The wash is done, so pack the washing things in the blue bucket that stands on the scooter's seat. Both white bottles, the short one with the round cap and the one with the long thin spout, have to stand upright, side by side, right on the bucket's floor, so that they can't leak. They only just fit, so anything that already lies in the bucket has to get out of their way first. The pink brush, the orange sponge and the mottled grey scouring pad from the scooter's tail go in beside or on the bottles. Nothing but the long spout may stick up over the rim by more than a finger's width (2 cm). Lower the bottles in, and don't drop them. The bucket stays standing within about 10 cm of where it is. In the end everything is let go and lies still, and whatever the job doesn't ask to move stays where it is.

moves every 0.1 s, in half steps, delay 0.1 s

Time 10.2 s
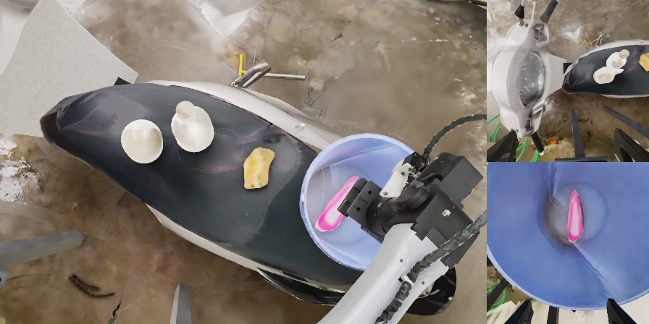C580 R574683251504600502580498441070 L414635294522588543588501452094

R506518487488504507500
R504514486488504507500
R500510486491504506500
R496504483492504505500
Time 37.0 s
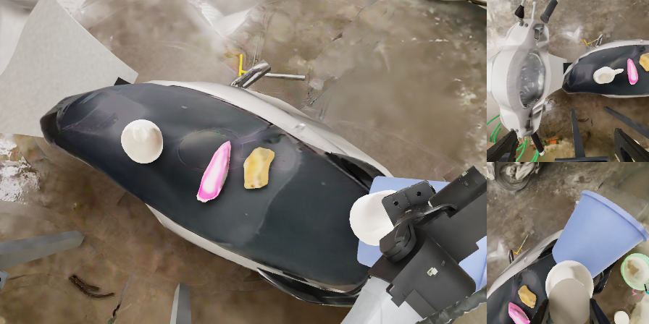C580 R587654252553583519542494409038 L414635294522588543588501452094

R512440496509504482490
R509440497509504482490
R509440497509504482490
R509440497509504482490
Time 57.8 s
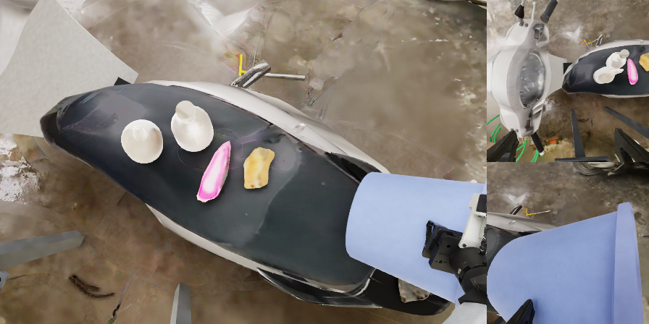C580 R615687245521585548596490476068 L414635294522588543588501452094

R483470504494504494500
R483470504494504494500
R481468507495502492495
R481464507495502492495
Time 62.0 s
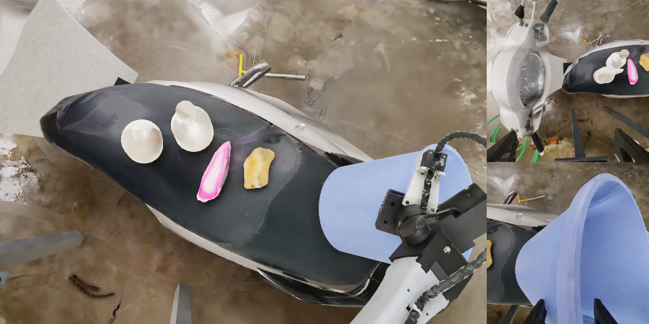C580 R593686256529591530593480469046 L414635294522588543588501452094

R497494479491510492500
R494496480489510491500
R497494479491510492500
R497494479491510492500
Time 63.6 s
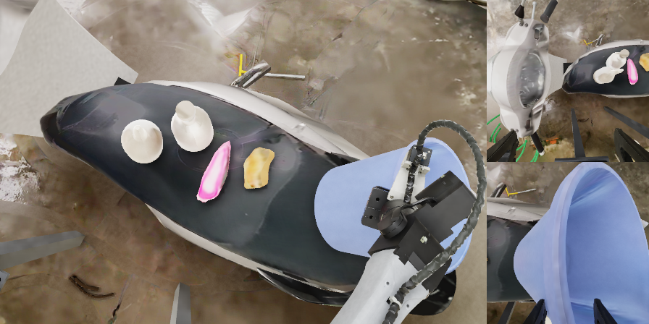C580 R589686256536591523590473467046 L414635294522588543588501452094

R499502497
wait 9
R494504498499496502500
R487506498
R481508500494490501495
R477510502493484500495
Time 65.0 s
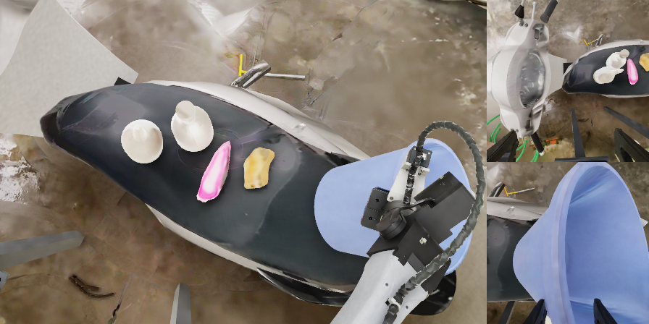C580 R588686255536591522590473467044 L414635294522588543588501452094

R477510506493480500495
R477512506491478499500
R477512509490478501500
R477512509490476501500
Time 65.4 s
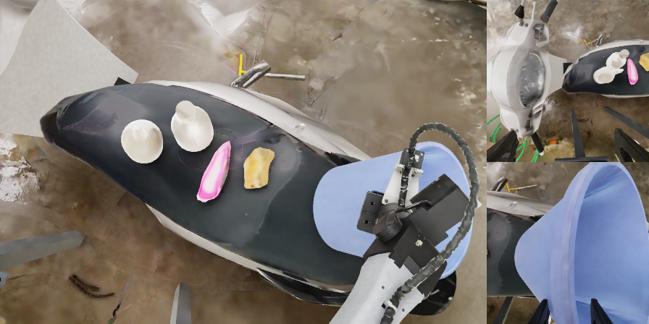C580 R587686254535591522592472472040 L414635294522588543588501452094

R476512511490474501500
R475514510490474501500
R473514509489474502495
R473514509489474502495
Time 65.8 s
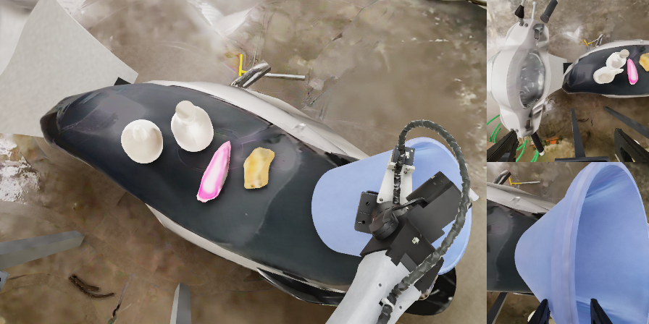C580 R585687255534592522594470481039 L414635294522588543588501452094

R472514506489474502493
R474514507489474502500
R471516508489474502495
R472516506490474501500
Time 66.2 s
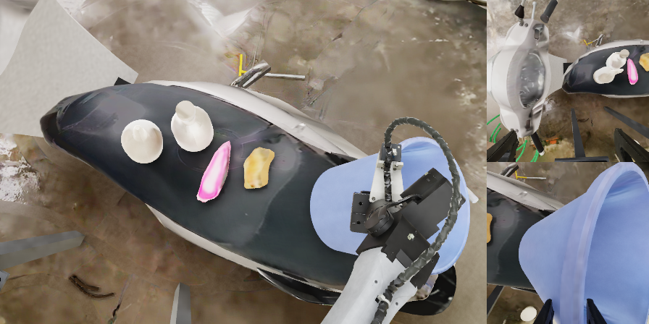C580 R583688256532592521595470490032 L414635294522588543588501452094

R468518505490476501500
R465518503491480499500
R466518504494484498500
R468518505495488497500
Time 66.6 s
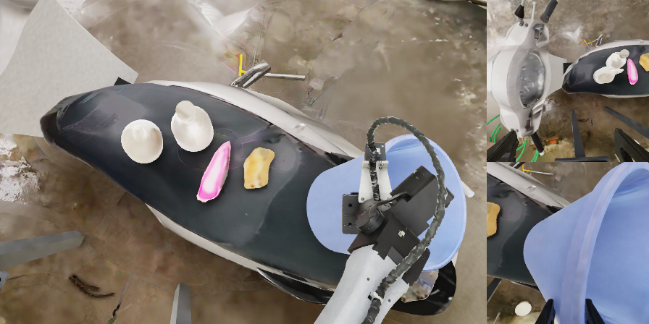C580 R577690255529594520596471499030 L414635294522588543588501452094

R473514509497492493500
R478512512498494492500
R481510511501496491500
R482508512501498491500
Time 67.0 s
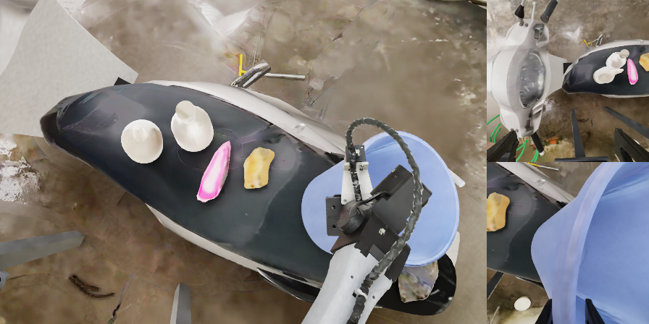C580 R572693255528594518596471503030 L414635294522588543588501452094

R483508511502498489500
R484508514502498489500
R484508514505500489495
R485506516505500489495
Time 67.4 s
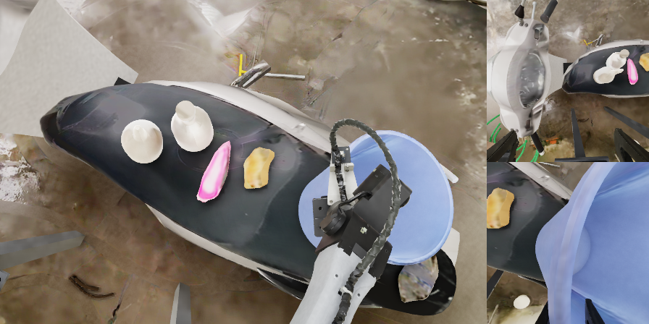C580 R567696254529594516595470504029 L414635294522588543588501452094

R486506517505500489500
R491502518506500487500
R489504517506502487500
R487506516506502487500
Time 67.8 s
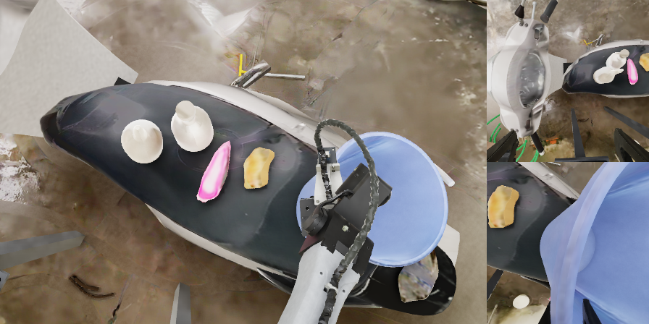C580 R564699254531594515595468505026 L414635294522588543588501452094

R489506517506502487500
R489506517506500487500
R489506517506500487500
R488510518508500488500
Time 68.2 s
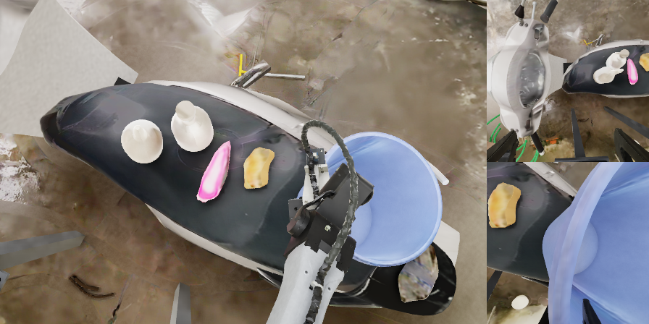C580 R560702254534593515594465504026 L414635294522588543588501452094

R488512518508500488500
R488512518508500488500
R487516516507500490505
R487518513504500491505
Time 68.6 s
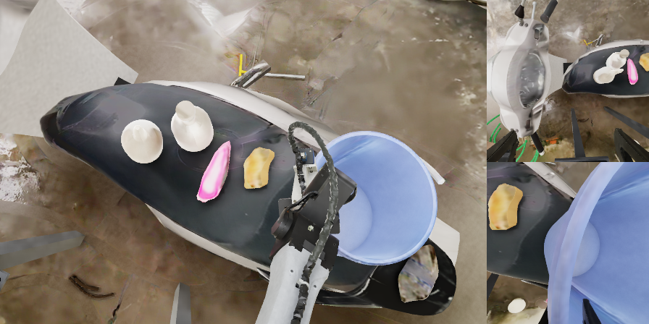C580 R558704254538591516592461504027 L414635294522588543588501452094

R489514514504500493500
R483514515503498495506
R480518516504496498506
R477522514
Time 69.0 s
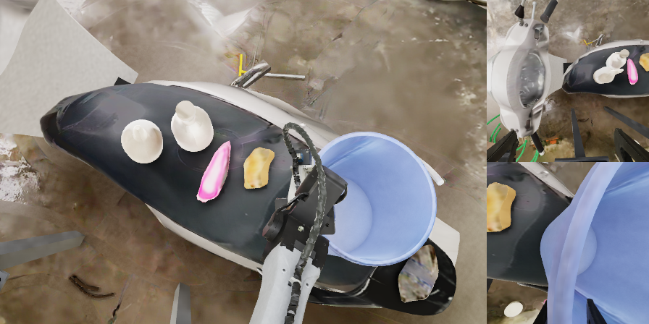C580 R558706254543589516590456502036 L414635294522588543588501452094

R480518513
R477520514503494499505
R476522515503494499505
R475522513
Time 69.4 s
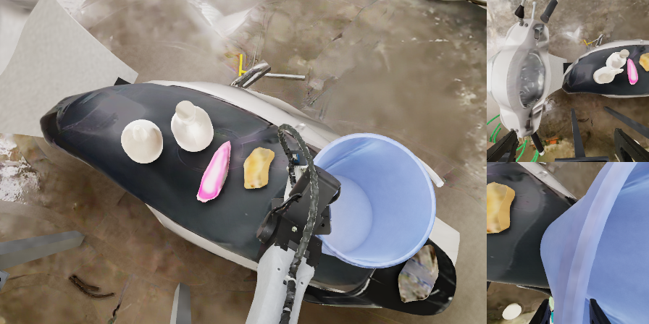C580 R557707254545588516589455501039 L414635294522588543588501452094

R480516513
R484512514
R484512514
R482512512501494503500
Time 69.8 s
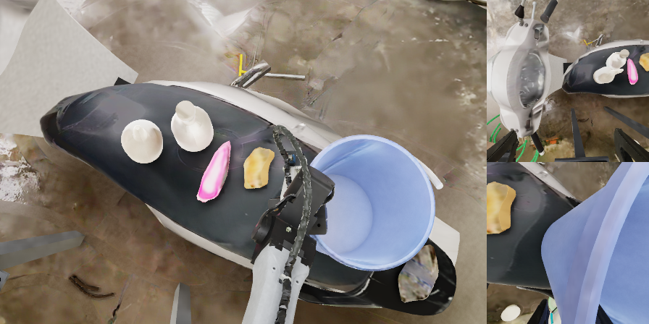C580 R556708254546587517588453501041 L414635294522588543588501452094

R483512511
R487512506
R492510502
R496510499
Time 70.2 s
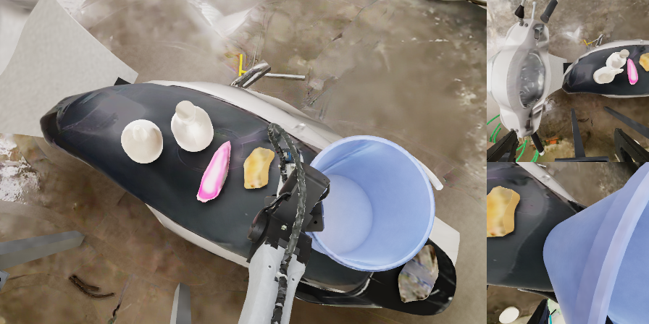C580 R555708256546587518588453503041 L414635294522588543588501452094

R497510498
R497510498
R498508499
R498504499
hold
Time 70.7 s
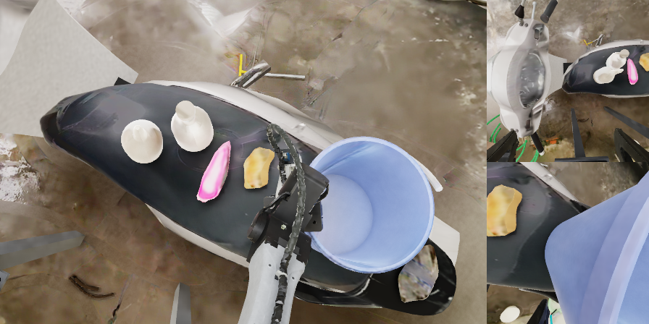C580 R554709255545588518589454503041 L414635294522588543588501452094

hold
hold
R500498500500500500534
R500498500500500500534
R495484497500500500518
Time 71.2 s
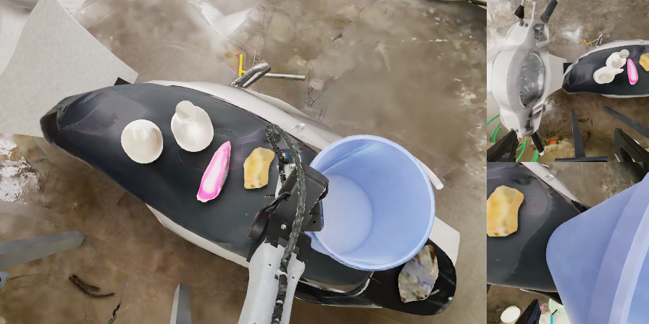C580 R554709256544588518589455503074 L414635294522588543588501452094

R490470493
R482452488
R476432489
R476412489
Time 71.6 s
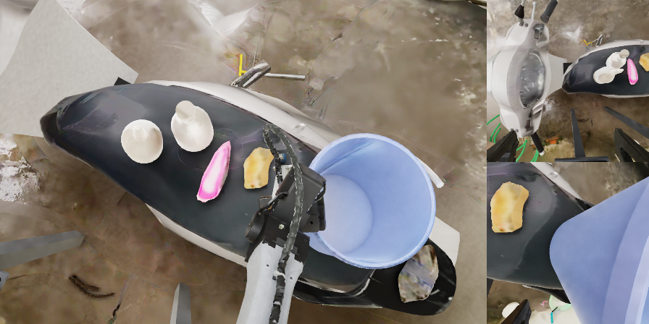C580 R551707254542589517590456505074 L414635294522588543588501452094

R475404486504504498500
R471396486502504497500
R465390484502506497500
R450402496506504499500
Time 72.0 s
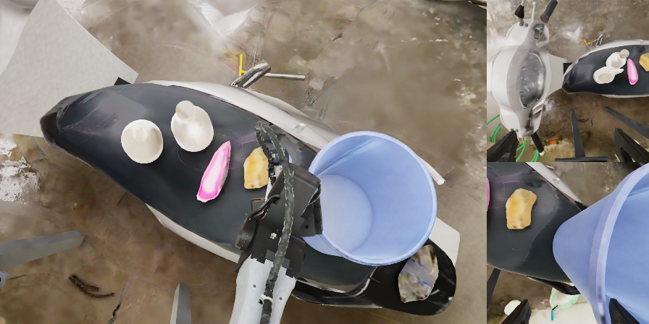C580 R545696254542589518590457506075 L414635294522588543588501452094

R442414505506504502500
R435440520508502505500
R434454529510502507500
R434466536512502508500
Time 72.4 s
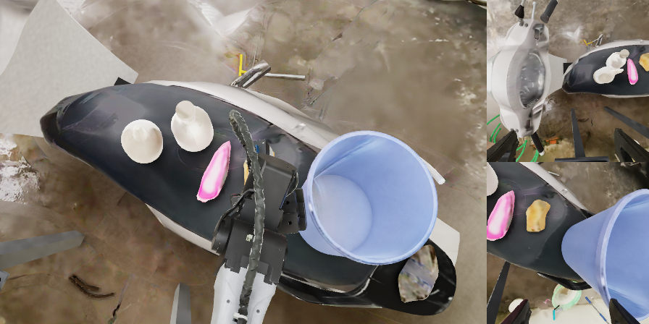C580 R534688257539590521591459508075 L414635294522588543588501452094

R436474544515502510500
R437484552516502513500
R439496558516500515500
R439506561515500517500
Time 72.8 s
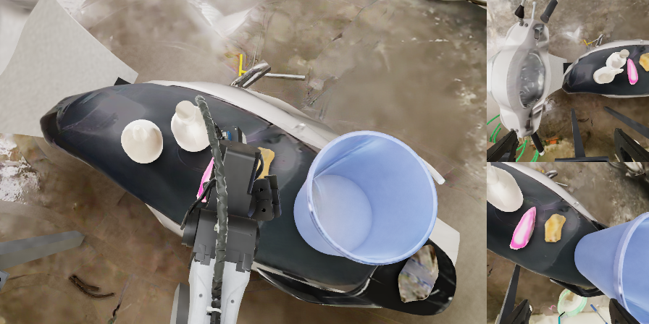C580 R523687264533591526593464509075 L414635294522588543588501452094

R440508566518500516500
R444508576521498516500
R446508579522498517500
R449512582524498518500
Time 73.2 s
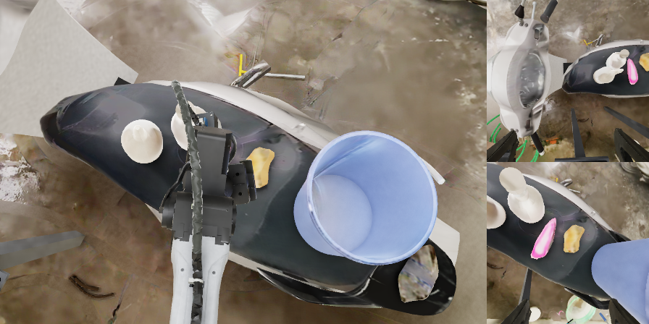C580 R513693271524593529595472511075 L414635294522588543588501452094

R450514584526498519500
R451518587527498517500
R452520588527496517500
R454522589527496517500
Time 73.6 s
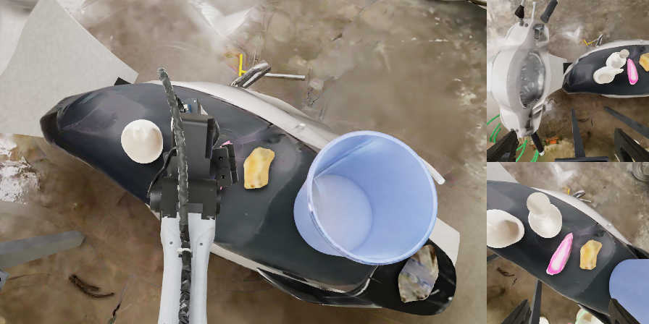C580 R505701279516593534597479512075 L414635294522588543588501452094

R458520590525496516500
R471504574523498512500
R476502570521498511500
R480498563520500510500
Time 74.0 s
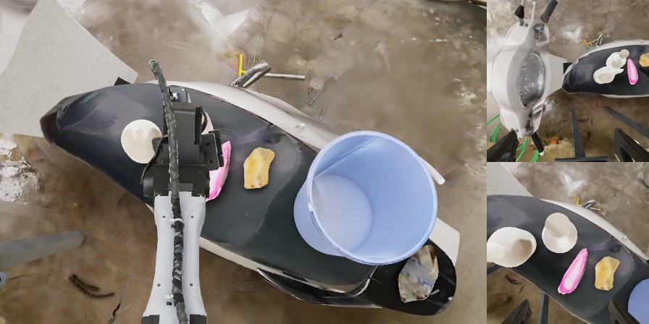C580 R500707285510592538598484513075 L414635294522588543588501452094

R481502562518500509500
R484502554516500508500
R488500547516500505500
R492494545514500504500
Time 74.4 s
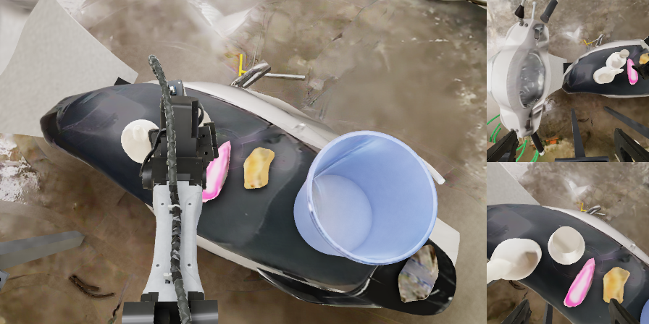C580 R497712290505591541598488513075 L414635294522588543588501452094

R495492544513500502500
R494492542513500502500
R495492540513500502500
R497494538511502502500
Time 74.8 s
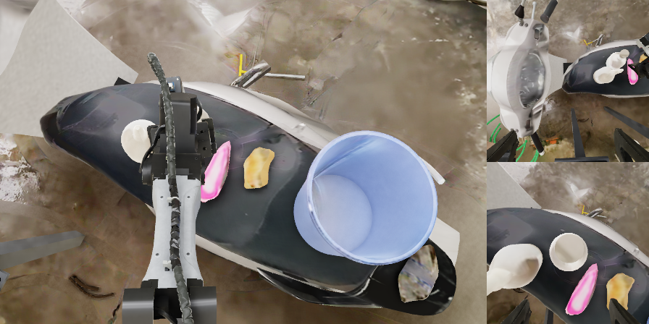C580 R496714293505590542598488514075 L414635294522588543588501452094

R498494537511502502500
R497488534511502502500
R498484529511500502500
R499480528511500502500
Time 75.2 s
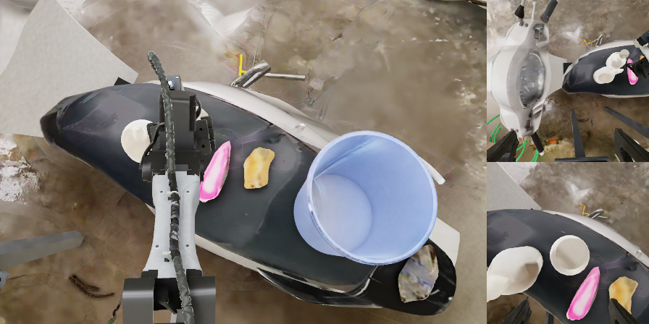C580 R496716294504590542598489513075 L414635294522588543588501452094

R499480528512500500500
R500482526510502499500
R501482524510502499500
R500484522509502501500
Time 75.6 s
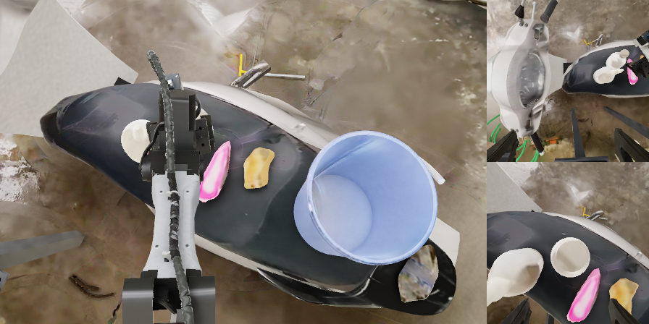C580 R495714296504590544599489513075 L414635294522588543588501452094

R503490514
R503496507
hold
hold
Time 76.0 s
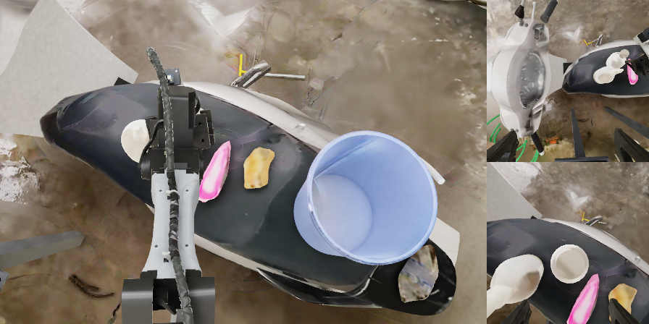C580 R495713297504588547599489513075 L414635294522588543588501452094

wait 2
R504522512
R504544527
R506562535
R504566534
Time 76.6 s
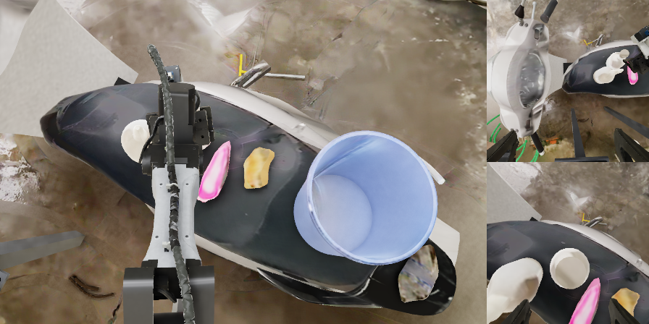C580 R495719301504589546599489512075 L414635294522588543588501452094

R505552529
R502536530
R504520524
R504512517
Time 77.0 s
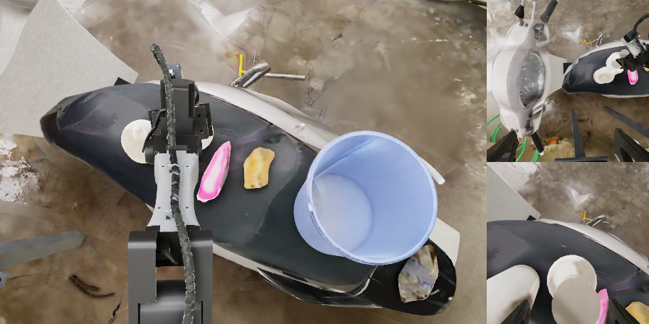C580 R495727305504589546599489512075 L414635294522588543588501452094

R503506509
R502506504
R503504502500498500460
R503504499500498500460
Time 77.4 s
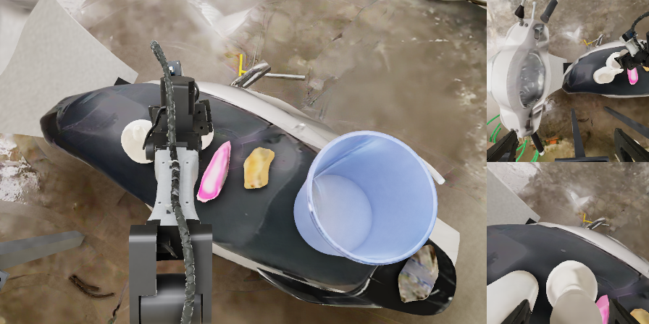C580 R495728306504588547599489512065 L414635294522588543588501452094

R503504499500498500460
R501504498500498500461
R502504497500498500462
R502504497500498500462
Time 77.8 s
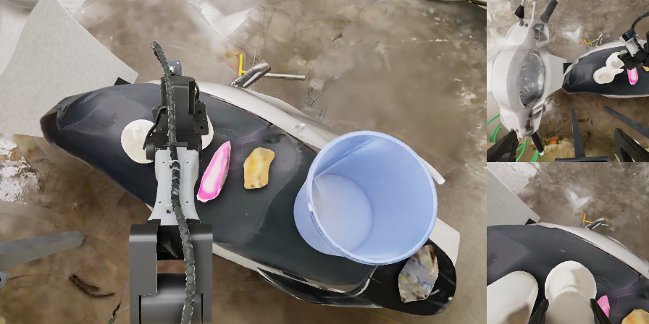C580 R495728306504588547599489512039 L414635294522588543588501452094

R501490498
R498478499
R498456499
R498434499
R499398497
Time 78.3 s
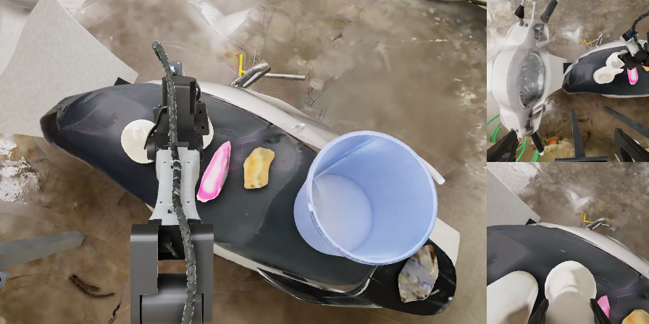C580 R495728306503588546599490512039 L414635294522588543588501452094

R502360497
R509318501506502499490
R511328517514504497490
R509360523518504498490
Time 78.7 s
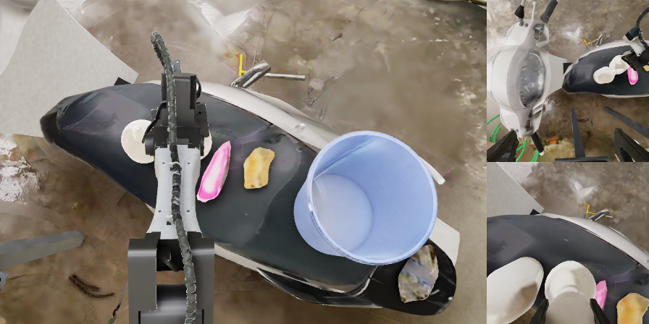C580 R495720303502592540599492514039 L414635294522588543588501452094

R517360511517506496490
R526350493509512497490
R526360493509512497490
R532324499518518495490
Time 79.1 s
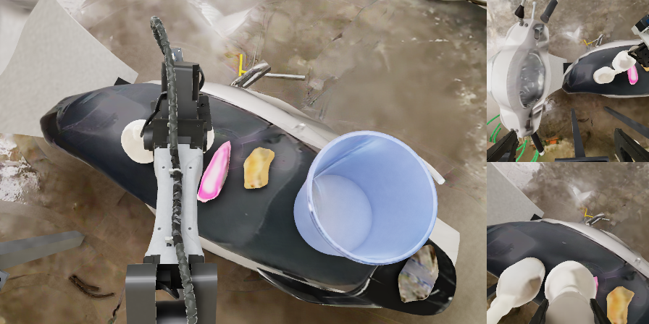C580 R496707303502592540599492512039 L414635294522588543588501452094

R526350505520514494490
R535338494519520493490
R547328483518526495490
R544350483516524494490
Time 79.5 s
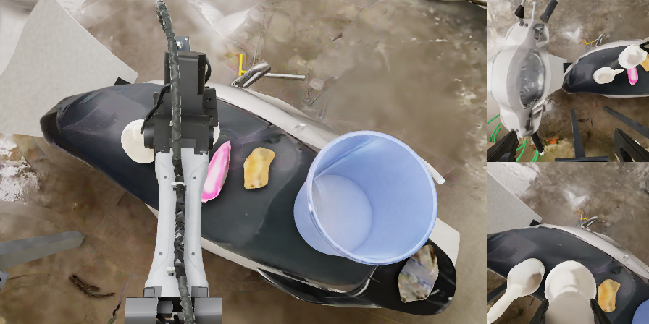C580 R498695303505590543599491507039 L414635294522588543588501452094

R556334477519530493490
R541366481517522492490
R549354472517528492490
R564340463520534491490
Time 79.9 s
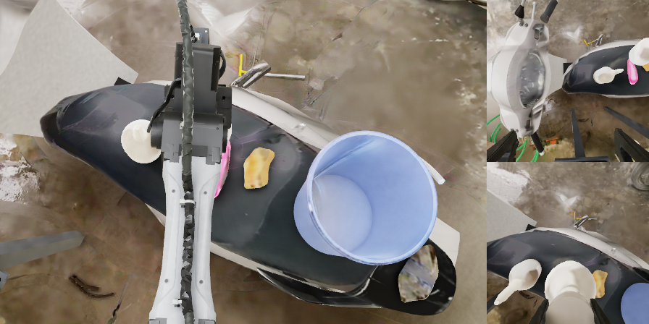C580 R505681301510589543599490497039 L414635294522588543588501452094

R557356468519530493490
R571340460523534491490
R551368469520526491490
R563366458520532491490
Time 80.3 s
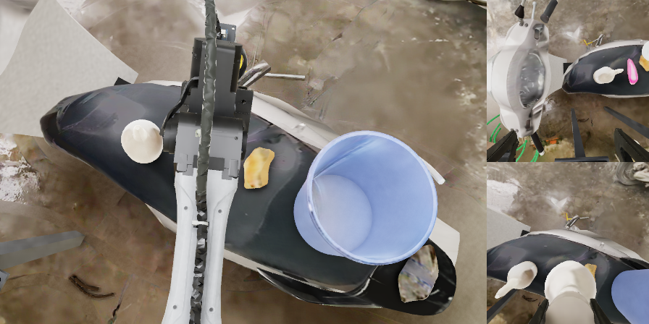C580 R513669298517588544598490484039 L414635294522588543588501452094

R578358446521540490490
R567372453521534490490
R573368450522536488490
R573372447522536488490
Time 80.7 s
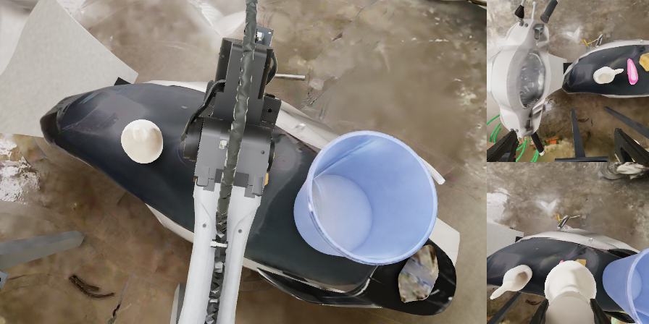C580 R522661294524587543595489470039 L414635294522588543588501452094

R575378444522536488490
R581382441523538486490
R584386437521540485490
R582388439523538484490
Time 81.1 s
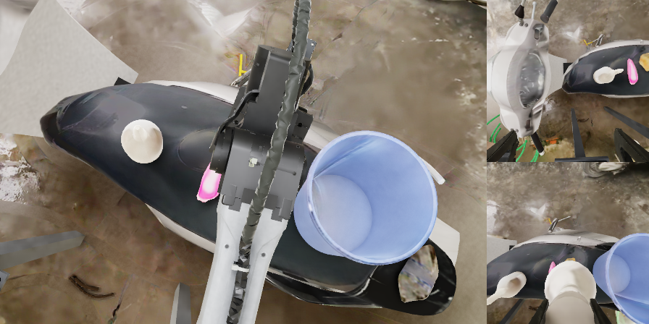C580 R533654288531586540589489455039 L414635294522588543588501452094

R582392439523538484490
R582396436523538484490
R582400436523538484490
R582402436524538482490
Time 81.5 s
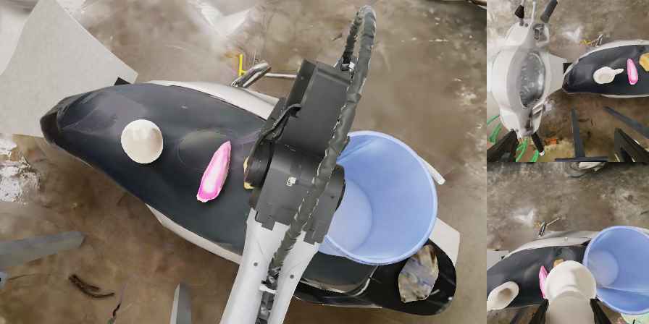C580 R544651283537585537582489443039 L414635294522588543588501452094

R582404436524538482490
R582406436525538480490
R584412437523538479490
R582414439523538479490
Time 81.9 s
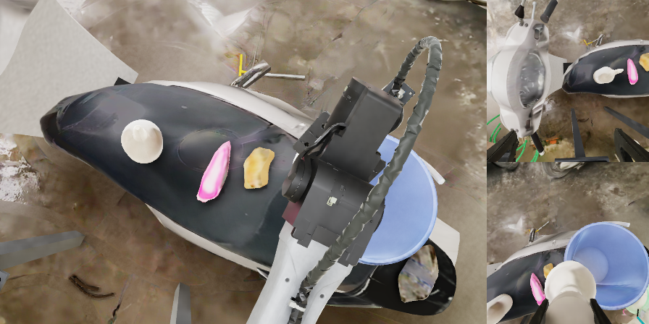C580 R558649275544584531570489429039 L414635294522588543588501452094

R583418442522536476490
R585420443522536476490
R585426446522534476490
R583432446521534475490
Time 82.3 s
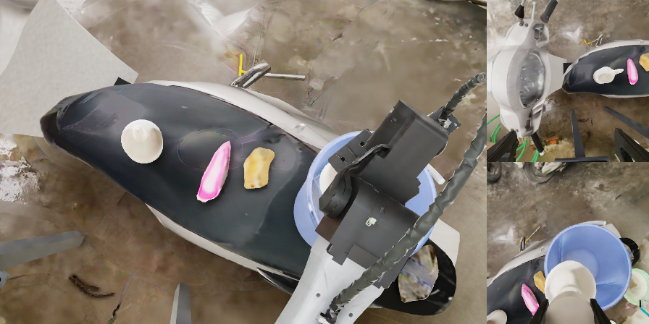C580 R570648268550582527559490420039 L414635294522588543588501452094

R559434460518526476490
R553440466517524478490
R547442468516522479490
R548444469516520479490
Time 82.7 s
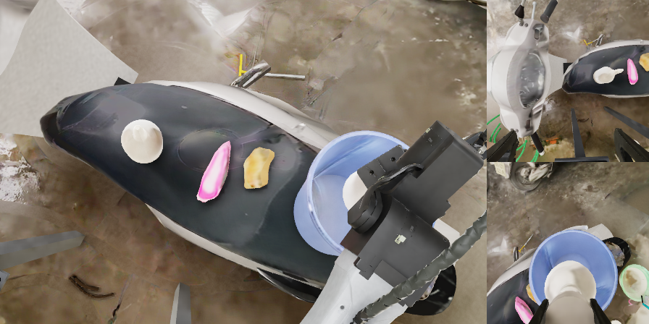C580 R578648264555580524551491414039 L414635294522588543588501452094

R546448470513520480490
R541450474512518482490
R535452480510516480490
R533454483509514482490
